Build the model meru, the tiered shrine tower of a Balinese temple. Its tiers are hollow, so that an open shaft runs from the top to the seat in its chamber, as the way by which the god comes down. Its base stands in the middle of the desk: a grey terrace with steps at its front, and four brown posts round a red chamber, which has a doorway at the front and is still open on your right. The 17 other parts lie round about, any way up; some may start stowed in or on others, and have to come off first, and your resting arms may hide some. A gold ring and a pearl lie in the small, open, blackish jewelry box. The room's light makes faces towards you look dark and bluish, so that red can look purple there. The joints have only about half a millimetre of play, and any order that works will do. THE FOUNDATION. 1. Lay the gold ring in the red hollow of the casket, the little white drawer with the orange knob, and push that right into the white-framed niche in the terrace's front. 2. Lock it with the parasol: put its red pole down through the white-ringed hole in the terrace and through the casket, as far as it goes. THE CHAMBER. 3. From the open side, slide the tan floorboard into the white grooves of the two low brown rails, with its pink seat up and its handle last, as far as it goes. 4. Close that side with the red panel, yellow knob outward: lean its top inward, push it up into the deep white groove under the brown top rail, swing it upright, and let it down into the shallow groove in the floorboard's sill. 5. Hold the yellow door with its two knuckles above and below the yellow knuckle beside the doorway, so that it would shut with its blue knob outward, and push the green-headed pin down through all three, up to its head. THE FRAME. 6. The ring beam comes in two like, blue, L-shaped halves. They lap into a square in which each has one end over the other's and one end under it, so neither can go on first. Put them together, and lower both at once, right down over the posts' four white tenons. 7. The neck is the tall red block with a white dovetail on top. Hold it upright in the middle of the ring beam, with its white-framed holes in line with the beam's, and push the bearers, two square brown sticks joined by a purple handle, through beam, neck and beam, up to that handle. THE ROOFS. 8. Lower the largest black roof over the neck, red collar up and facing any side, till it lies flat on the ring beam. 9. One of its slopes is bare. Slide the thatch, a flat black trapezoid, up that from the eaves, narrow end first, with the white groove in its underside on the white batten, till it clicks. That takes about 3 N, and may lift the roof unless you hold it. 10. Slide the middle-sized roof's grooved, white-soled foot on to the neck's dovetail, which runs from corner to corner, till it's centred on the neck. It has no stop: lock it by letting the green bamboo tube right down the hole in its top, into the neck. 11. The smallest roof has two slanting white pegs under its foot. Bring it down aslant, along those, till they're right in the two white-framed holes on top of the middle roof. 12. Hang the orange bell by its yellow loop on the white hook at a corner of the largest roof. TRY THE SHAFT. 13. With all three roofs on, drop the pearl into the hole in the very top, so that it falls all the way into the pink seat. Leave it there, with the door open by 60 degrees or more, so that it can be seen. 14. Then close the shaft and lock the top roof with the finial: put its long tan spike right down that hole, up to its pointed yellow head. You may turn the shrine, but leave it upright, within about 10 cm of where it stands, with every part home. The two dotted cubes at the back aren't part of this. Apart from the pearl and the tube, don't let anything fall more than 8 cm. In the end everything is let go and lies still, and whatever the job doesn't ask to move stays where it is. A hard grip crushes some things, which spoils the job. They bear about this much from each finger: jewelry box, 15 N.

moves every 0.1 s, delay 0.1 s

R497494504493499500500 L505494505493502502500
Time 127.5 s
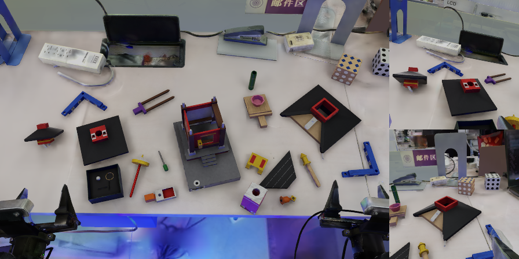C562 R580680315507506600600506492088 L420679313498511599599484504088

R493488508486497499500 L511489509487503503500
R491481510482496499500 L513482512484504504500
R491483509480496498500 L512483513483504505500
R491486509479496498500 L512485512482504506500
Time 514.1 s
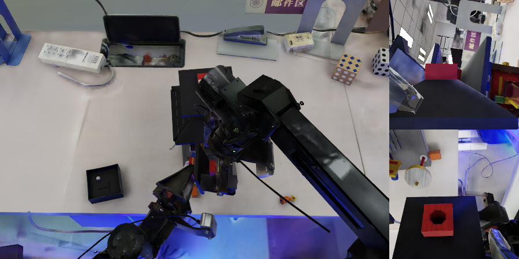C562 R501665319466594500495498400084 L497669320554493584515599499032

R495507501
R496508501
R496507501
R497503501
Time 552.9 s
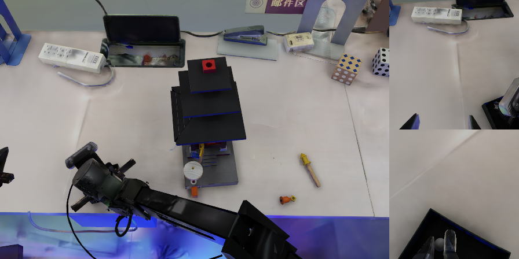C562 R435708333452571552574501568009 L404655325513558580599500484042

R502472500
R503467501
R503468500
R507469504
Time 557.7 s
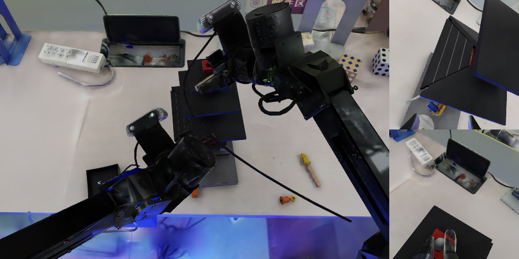C562 R504634360448558563577500564009 L490664334504559581582452531042

R497502500 L527513504511488497500
R497503500 L515505503508491498500
R498503500 L512504503509490497500
R498503500 L516509503512489497500
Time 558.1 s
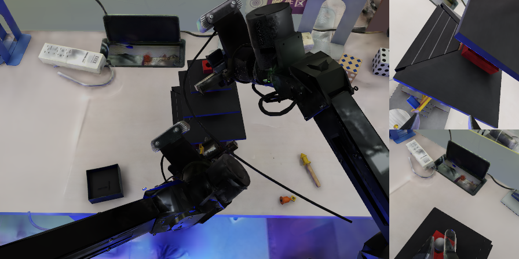C562 R504634360448558563577500564009 L500670334498552585577446534042

R498503500 L523519501512489498500
L513510501509491499500
L510508501510491498500
L514512499512491498500
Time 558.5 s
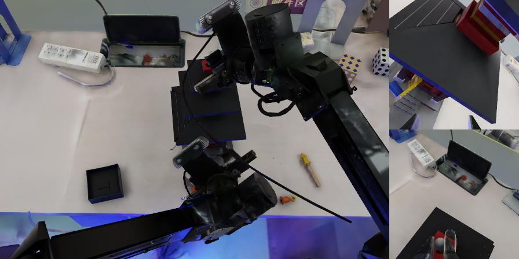C562 R503634360447558562577501564009 L509678334492544590573441535042

L519521496512492499500
L512512497509494500500
L507511501508494502500
L508517502508493504500
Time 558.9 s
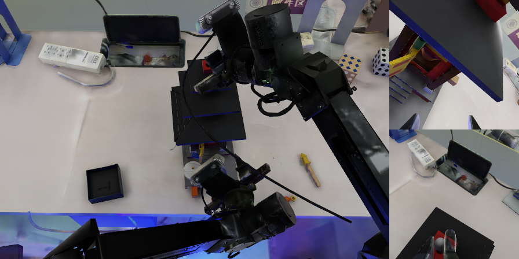C562 R503634360447558562577501564009 L516687332488536593571438533042

L508524500507494506500
L499521502503495510500
L491512507501495512500
L487509509500495513500
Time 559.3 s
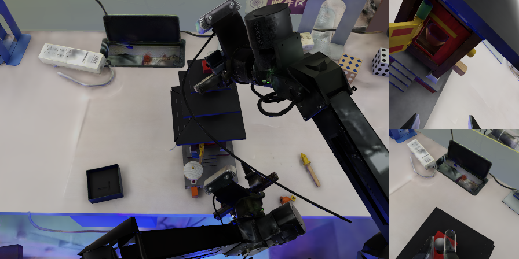C562 R503634360447558562577501564009 L519698332482533593575444535042

L488506508500496511500
L490504505500497510500
L491502504501497509500
L491502503501498508500
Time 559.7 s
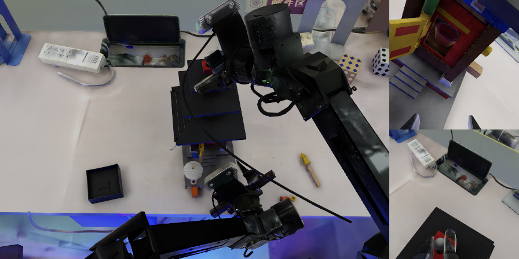C562 R503634360447558562577501564009 L517702334476534591579453538042

L490501504501498507500
L491500504501498507500
L491502504501498508500
L492501503501498508500
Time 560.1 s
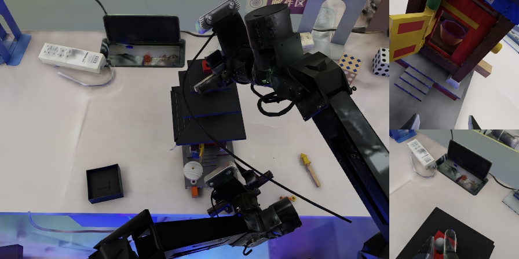C562 R503634360447558562577501564009 L516705335474535590581457540042

L493497502502498506500
L494494502502498504500
L495493502503498503500
L495494502503498503500
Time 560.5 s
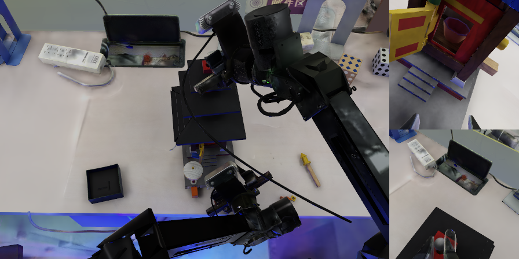C562 R503634360447558562577501564009 L515706335473535590582460541042

L495494502503498503500
L496495501502499503500
L498496501
L499498500
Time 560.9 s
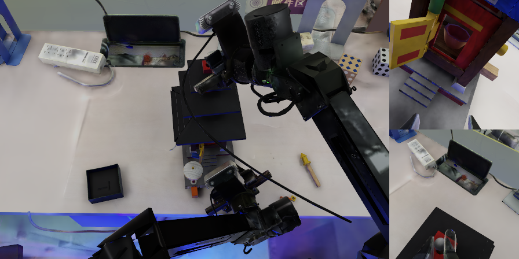C562 R503634360447558562577501564009 L514705336471533590583461541042

hold
hold
hold
R500502500
R500504500
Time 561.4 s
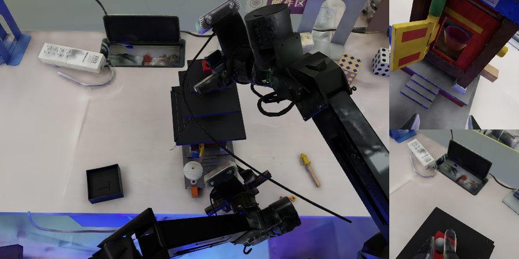C562 R503635360448558562577501564009 L514705336471532590583461541042

R500504499
R500502498
R501497498
R501495499
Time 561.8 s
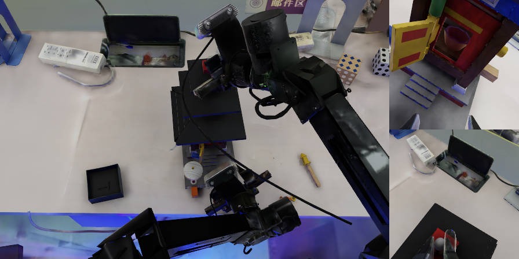C562 R503638360448559561577501564009 L514704336471532590583461541042

R501496499
R501496499
R501496499
R501497499
R501498499
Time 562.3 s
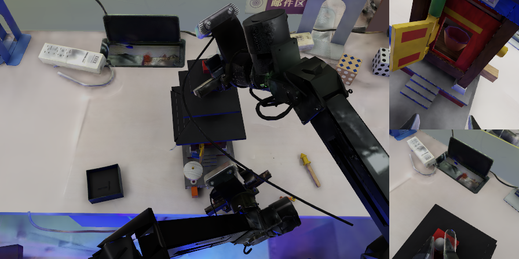C562 R503637360447558562577501564009 L514704336471532590583462541042

hold
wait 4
R501499501
hold
hold
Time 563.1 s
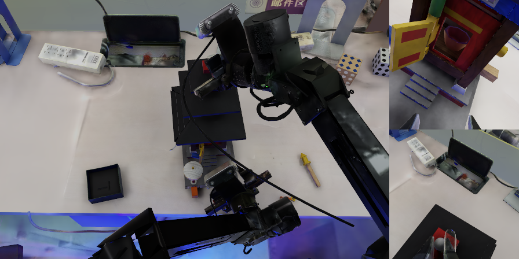C562 R503636360447558562577501564009 L514704336471532590583462541042

hold
hold
hold
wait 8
R500501499500500500508
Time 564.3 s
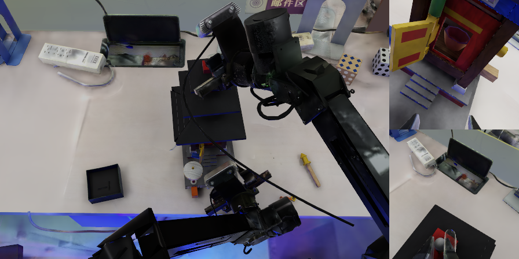C562 R503636360447558562577501564009 L514704336471532590583462541042

R500500499500500500508
R500500500500500500505
hold
hold
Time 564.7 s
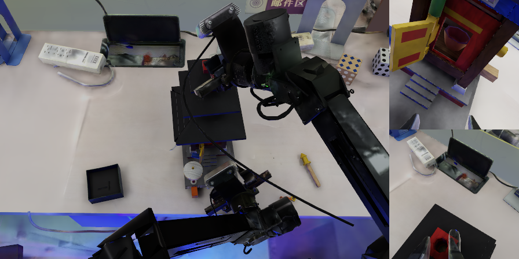C562 R503637360448558562577501564015 L514704336471532590583462541042

hold
hold
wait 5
R504493495 L499487493498500500500
R509487490 L498474486496500501500
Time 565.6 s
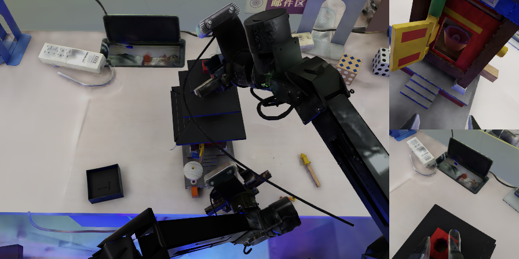C562 R504636360448558562577501564015 L514704336470532590583463541042

R509487489 L499474486495500500500
R512489490499500499500 L494476485493500500500
R515492491498501498500 L486477486490500501500
R519491490497502497500 L483470486489500501500
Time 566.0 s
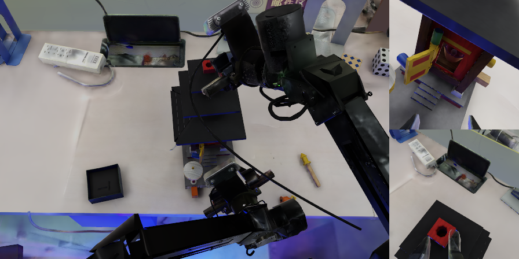C562 R508631356448559562577501564015 L512692330469538587584467543042

R513494492498501498500 L489479490492500500500
R515511500496502496500 L485483493492500501500
R517527507493504494500 L479483494490500502500
R521535510491505492500 L474475494489500502500
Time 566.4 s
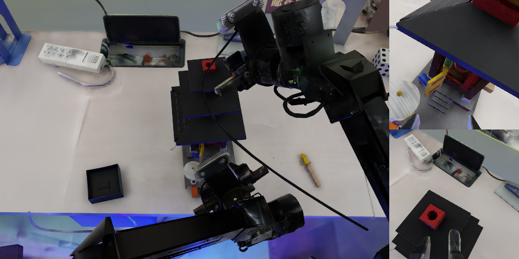C562 R514632356452563561579500561015 L506682327469545584584472546042

R515527508493504494500 L480483496491500502500
R516528507494504494500 L479487496491502502500
R519531507493504494500 L475485496490503502500
R522534508492505493500 L472479496489504501500
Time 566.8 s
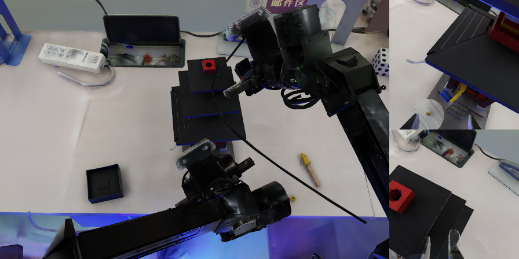C562 R520642358460572557582500557015 L497674327469553579585478548042

R516524506495503495500 L480487497492503501500
R515527503494503494509 L480491495491504502500
R519530503493504494509 L475490494490505502500
R523535504492505493505 L469484494490506501500
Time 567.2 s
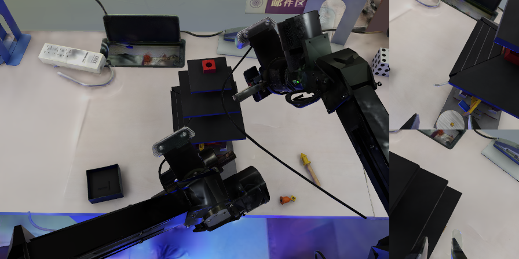C562 R527652360467578553584499554023 L487667325471560575587484546042

R517526503494503495500 L479490496493505500500
R517526501493503495505 L480493494493507501500
R520529499492503495505 L475493492492509500500
R525536498490504494500 L470487492492510499500
